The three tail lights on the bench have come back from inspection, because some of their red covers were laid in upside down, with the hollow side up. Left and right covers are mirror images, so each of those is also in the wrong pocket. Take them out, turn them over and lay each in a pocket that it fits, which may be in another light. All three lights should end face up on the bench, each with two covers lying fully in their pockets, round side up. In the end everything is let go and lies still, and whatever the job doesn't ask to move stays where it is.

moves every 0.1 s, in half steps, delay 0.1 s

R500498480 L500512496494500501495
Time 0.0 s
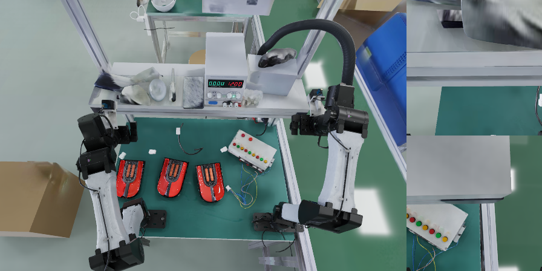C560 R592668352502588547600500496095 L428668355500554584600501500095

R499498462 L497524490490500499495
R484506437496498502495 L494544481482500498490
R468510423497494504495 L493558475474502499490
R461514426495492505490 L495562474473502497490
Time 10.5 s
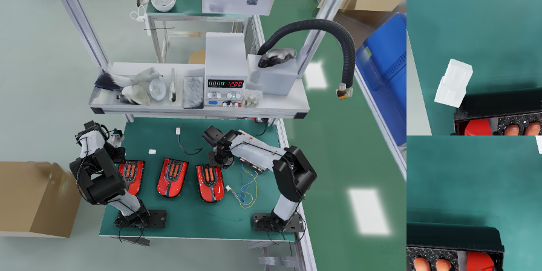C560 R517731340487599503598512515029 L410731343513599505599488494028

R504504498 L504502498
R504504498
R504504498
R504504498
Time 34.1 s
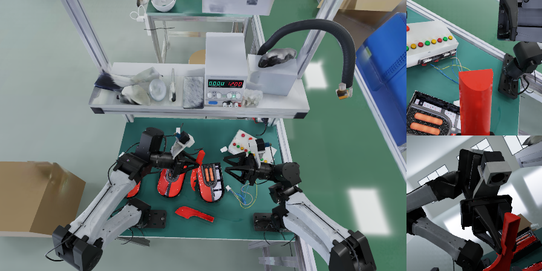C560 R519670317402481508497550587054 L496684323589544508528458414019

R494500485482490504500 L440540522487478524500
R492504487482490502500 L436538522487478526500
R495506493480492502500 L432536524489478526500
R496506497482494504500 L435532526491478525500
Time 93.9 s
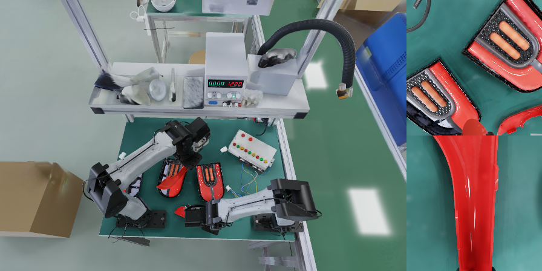C560 R512741285502599511535489593018 L489703330509599505575496434018

R512400502495512509500
R533406506491522507500
R541418507491524505500
R544424513487534510500
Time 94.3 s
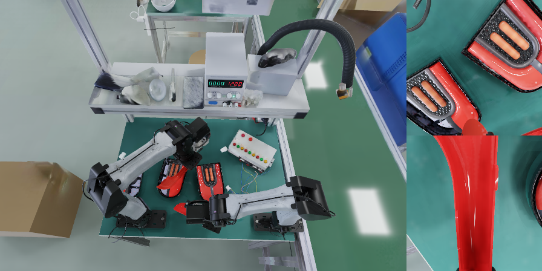C560 R514726285498600508541493591018 L489703330509599505575496434018

R546432514485542512500
R549440518484548516500 L495498495500506500500
R551448518484550516500 L491494489500510498500
R553464520484550516500 L487490475501516496500
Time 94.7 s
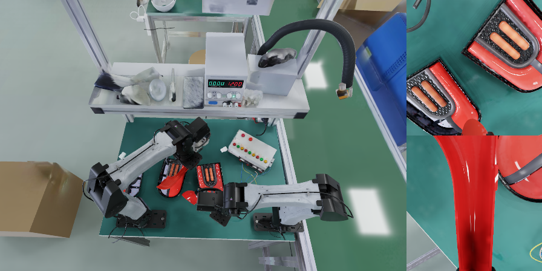C560 R521717289492600503560503580018 L489703330509599504574496433018

R549474522484550516500 L483484464503522492500
R544480529486550518500 L494480450506530485500
R538482532487548522500 L507482441508534481500
R534486532489544524500 L528502434502532486500
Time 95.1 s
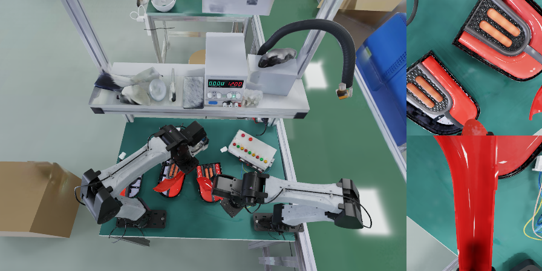C560 R528714293485599499577512563018 L487702325513599504567494426018

R532490532491542523500 L542516434497528490500
R519490524495530521500 L542518452495518493500
R518492528497530523500 L541526455494514499500
R520494534497532529500 L538534451495512505500
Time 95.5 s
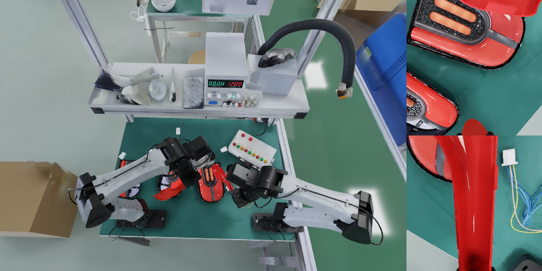C560 R535714299476597499588522542018 L492704313517599500553490416018

R516494530499526524500 L531532460495508507500
R516492530502526530500 L527534458497508508500
R514492531502524534500 L527534456497510510500
R518490534505530540500 L530540446499516512500
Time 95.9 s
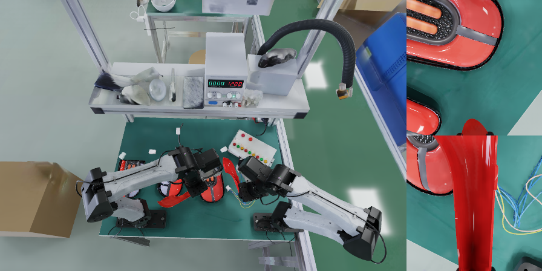C560 R541715304466594502592532522018 L497710304511599495546490412018

R512484533507528543500 L529542442499518512500
R496474529508524545500 L528540448501516508500
R486466530506522546500 L529536454502516504500
R470454532506520546500 L529534460502516502500
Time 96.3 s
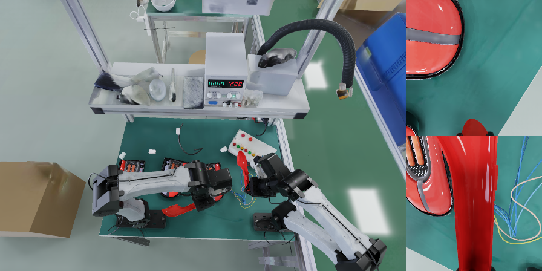C560 R545714308451586512587549502018 L502717293505600491534490407018

R462448537506520546500 L532534462502518500500
R455438542503520544500 L532534466501516496500
R453432546501524544500 L532536468501516494500
R448426551499524542500 L531540476501512492500
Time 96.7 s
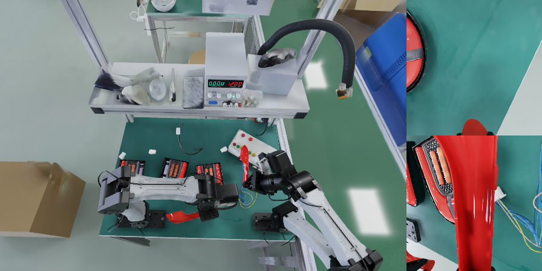C560 R541709312439578516577563490018 L506722286503600491524490403018

R445416557499522540500 L534542482499510492500
R443410561499522538500 L527546493499506494500
R441406562501520538500 L524546499499504494500
R442410556500518536500 L516544500501502494500
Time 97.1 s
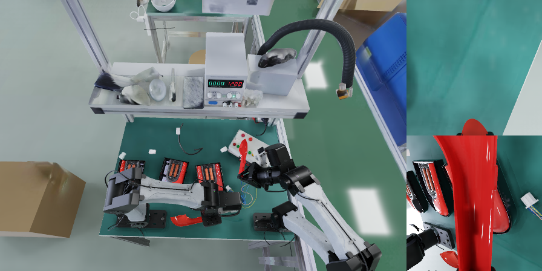C560 R536703318432571519567570477018 L509728284504599491521490403018

R442412552502516534500 L514540500501502494500
R443416547502514532500 L512536501501502494500
R445420547502512530500 L510534503
R449422543503510528500 L508532503
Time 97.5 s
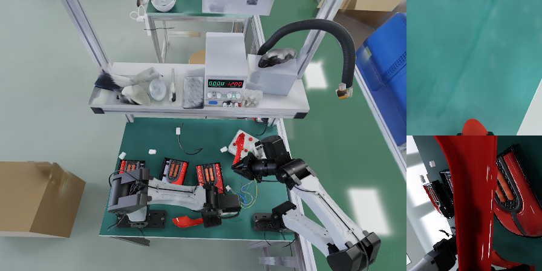C560 R528696325426565520556575464018 L510735284505599491520490403018

R454426538505508526500 L506528503
R463432529509506523500 L506518503
R467436526511504521500 L504514501
R468442522510502519500 L504512501
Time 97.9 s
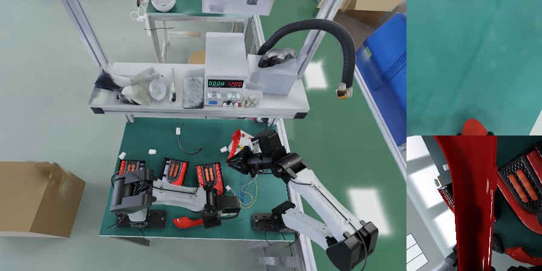C560 R524693328424561521550576458018 L510738284506599491520490403018

R470442522510502519500 L500514502
R476446519512500517500 L500512502
R476444519514500516500 L500510502
R474444517514500516500 L500510502
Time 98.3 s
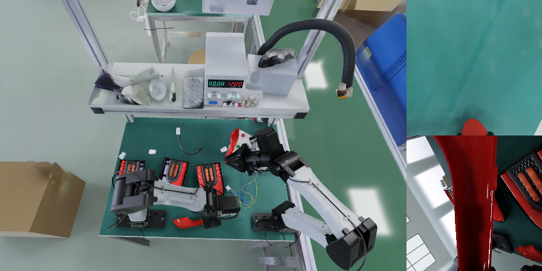C560 R522692330423560521547576455018 L510740284507599491520490403018

R474446517514500514500 L498510502
R476446517514500514500 L498508502
R478446519514500514500 L498506502
R482450518514500514500 L498506502
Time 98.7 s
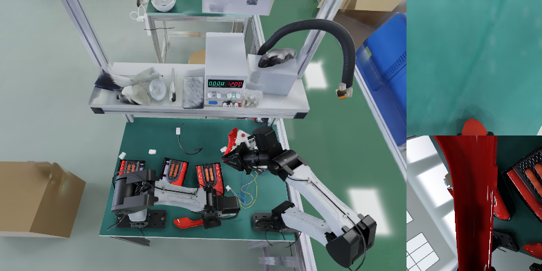C560 R520690330422559520545576454018 L510740284507599491520490403018

R484452516516500512500 L498506502
R486454514516498512500 L496506502
R487454512516498512500 L498504502
R487454512518498512500 L498504502
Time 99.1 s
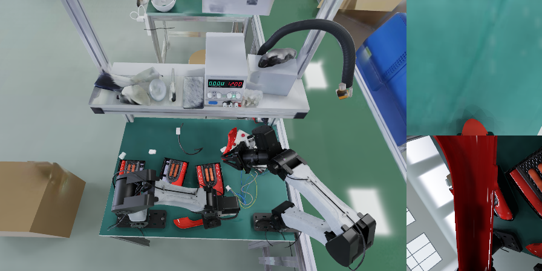C560 R519690331421558520544576453018 L510740284507599491520490403018

R487454512518498512500 L498504502
R487454512518498512500 L498504502
R487454512518498512500 L498504502
R487454512517498510500 L498504502
R489458509515498510500 L498504502
R491462507513498508500
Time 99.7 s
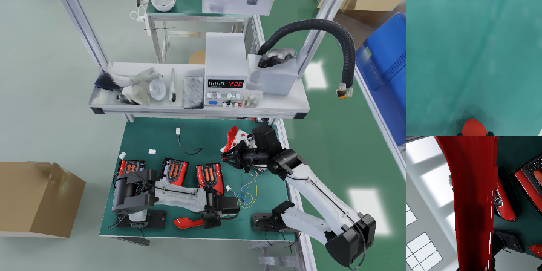C560 R519689332421557521544578455018 L510741284507599491520490403018

R493468507511498509500
R493468507511498507500
R493468507511498507500
R493468507511498507500
R495470505511498507500
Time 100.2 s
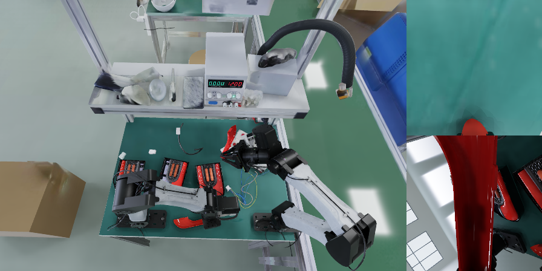C560 R519688332420556522543578455018 L510741284507599491520490402018

R495472505511498507500
R495476505509498507500
R495478505509498507500
R495478505509498505500
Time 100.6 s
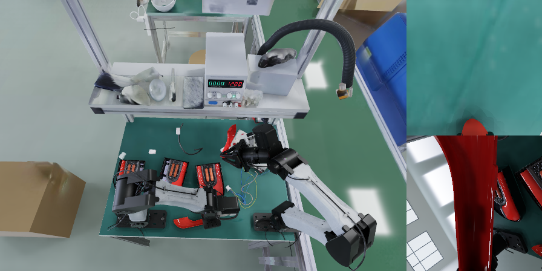C560 R518687332420556522543579456018 L510741284507599491519490402018

R497478504509500505500
R496478502509500505500
R496480502509500505500
R496480502509500505500
R497480504509500505500
R497480504509500505500
R497480504509500505500 L500500500498500500528
R499480504509500505500 L500500500500500500528
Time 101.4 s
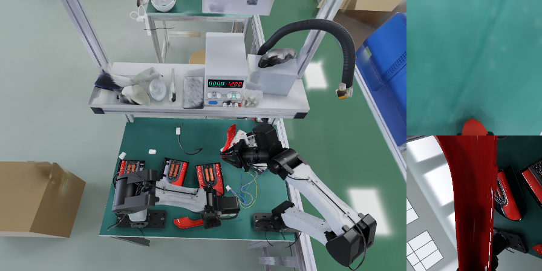C560 R518687332420555522543579456018 L510741284507599491519490402024

R499480504509500505500 L500500500500500500517
R498482502507500505500
R498484502506500503500
R498486502506500503500
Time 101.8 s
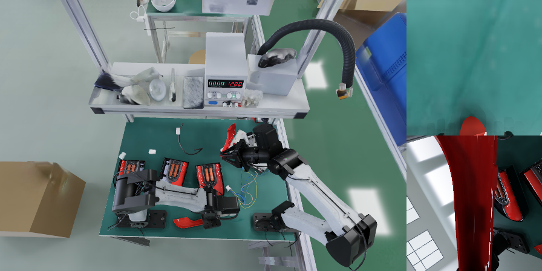C560 R518686332419555523542580457018 L510741284507599491519490402045

R496482497505498507500 L502482500
R493480491503496510500 L504464500
R490478481502494516500 L506434501500500498510
R489480473498492518500 L510408503501502494510
R488486471496492519500 L509398505501502492506
R488490467495490521500 L501410522508510481500
